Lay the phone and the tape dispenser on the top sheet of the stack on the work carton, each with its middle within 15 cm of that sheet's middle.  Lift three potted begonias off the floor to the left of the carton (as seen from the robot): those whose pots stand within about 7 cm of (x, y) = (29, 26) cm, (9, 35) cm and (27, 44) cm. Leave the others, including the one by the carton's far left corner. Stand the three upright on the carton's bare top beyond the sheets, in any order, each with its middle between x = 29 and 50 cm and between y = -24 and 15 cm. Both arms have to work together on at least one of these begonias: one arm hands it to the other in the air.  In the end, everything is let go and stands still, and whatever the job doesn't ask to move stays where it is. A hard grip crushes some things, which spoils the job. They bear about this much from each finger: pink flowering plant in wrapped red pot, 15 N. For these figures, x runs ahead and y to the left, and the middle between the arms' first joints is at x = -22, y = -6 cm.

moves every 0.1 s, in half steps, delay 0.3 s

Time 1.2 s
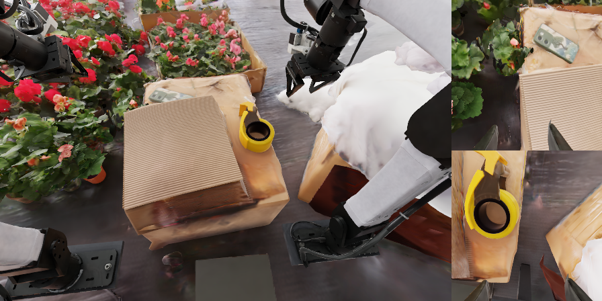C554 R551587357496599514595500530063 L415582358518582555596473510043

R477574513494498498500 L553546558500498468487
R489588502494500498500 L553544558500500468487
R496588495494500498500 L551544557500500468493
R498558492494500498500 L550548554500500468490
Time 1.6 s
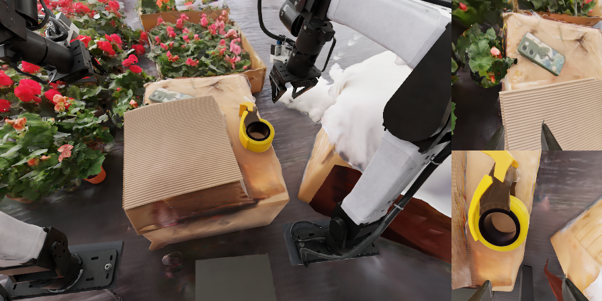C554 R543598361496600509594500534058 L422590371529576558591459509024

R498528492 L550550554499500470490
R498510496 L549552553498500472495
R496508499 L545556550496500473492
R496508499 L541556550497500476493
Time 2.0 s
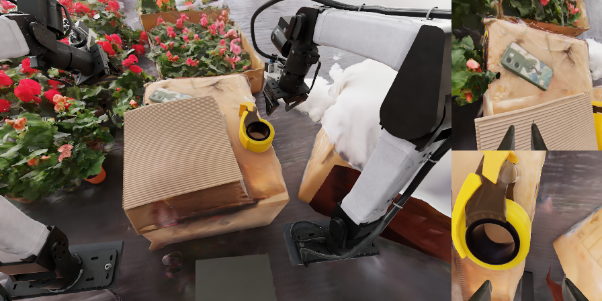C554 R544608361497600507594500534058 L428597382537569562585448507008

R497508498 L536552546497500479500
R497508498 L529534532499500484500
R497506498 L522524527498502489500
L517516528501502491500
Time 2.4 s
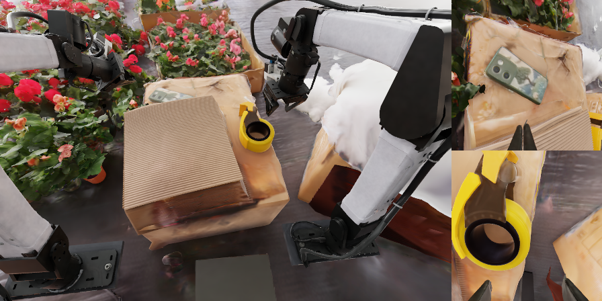C554 R543608361497600507594500534058 L433606390543566562580441508000

L516518533503502492500
L515510532505502493500
L514500529506502495500
L514492529508502496500
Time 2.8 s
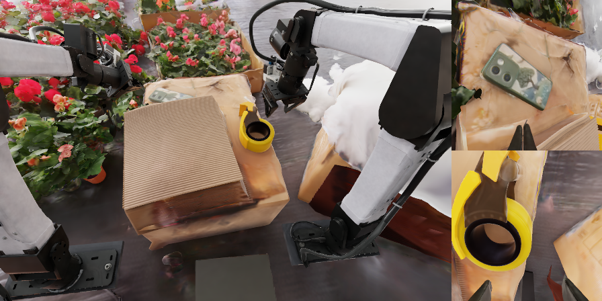C554 R543609361497600507594500534058 L435614393545566560578438510000

L515492527505502496500
L514494526505502496500
L512496525505502496500
L510496524505502496500
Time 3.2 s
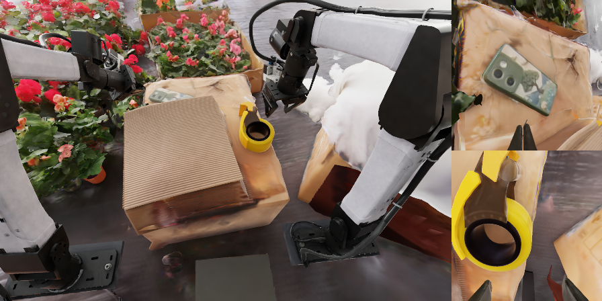C554 R543609361497600506594500534058 L435618395546566560577437510000

L510490524505502496500
L510484521507502497500
L511480520508502496500
L509480518507502497500
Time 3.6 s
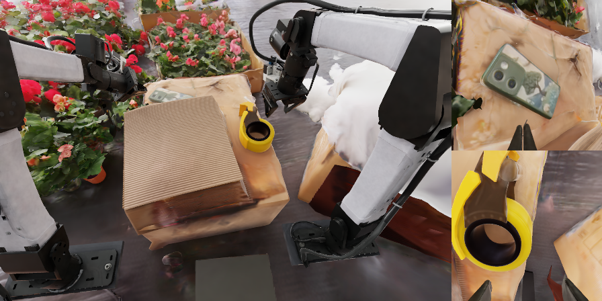C554 R543609361497600506594500534058 L436621396546566560577437510000

L510482517505502496500
L510482514505502496500
L509486511
L505492506
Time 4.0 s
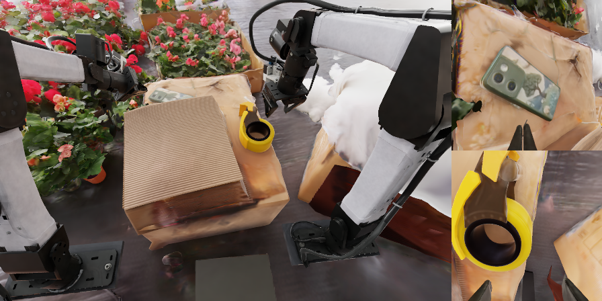C554 R543609361497600506594500534058 L436620397546565560577437509000

L504494505
L501498503
L502500501
hold
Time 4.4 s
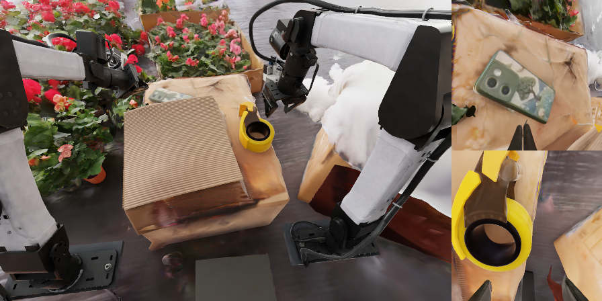C554 R543609361497600506594500534058 L437619398547564561576436508000

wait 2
L491528503
L482558505
L481562499
L480578491493500500500
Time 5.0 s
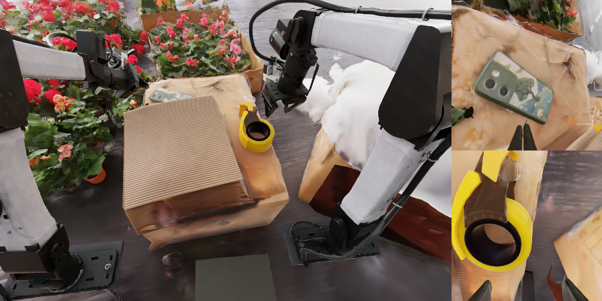C554 R543609361497600506594500534058 L437618399547563562576436507000

L472584491494498501500
L471600485492498502500
L476612479489500502500
L487590484491500503500
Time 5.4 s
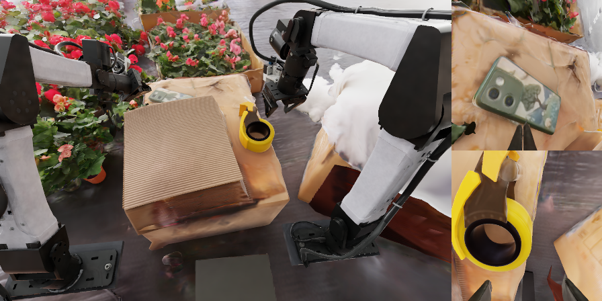C554 R543609361497600506594500534058 L437625402548560563576435504000

L491566492493500503500
L495538507
L498526521
L499528533495500504500
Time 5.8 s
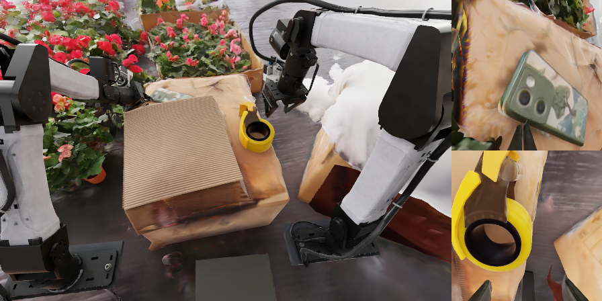C554 R543609361497600506594500534058 L435638403548562562575435506000

L497528537493498503500
L498528538493498503500
L500530536492498504500
L505534535492498504500
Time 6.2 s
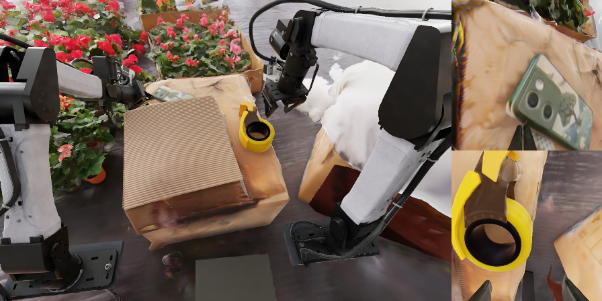C554 R543609361497600506594500534058 L435639408549560563575434505000

L507536536492496504500
L513538533491496506500
L519542530489496505500
L521544529489496505500
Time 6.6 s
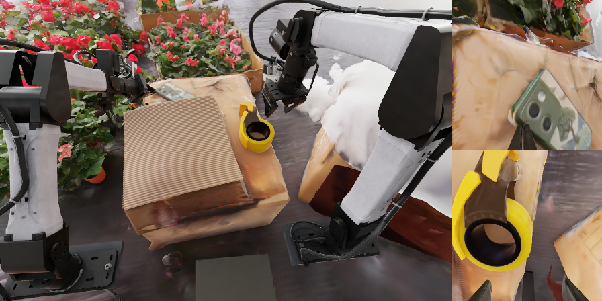C554 R543609361497600506594500534058 L436637417550559563575434503000

L524546529489496505500
L524546529489496505500
L527550528489496505500
L516502508489496505500
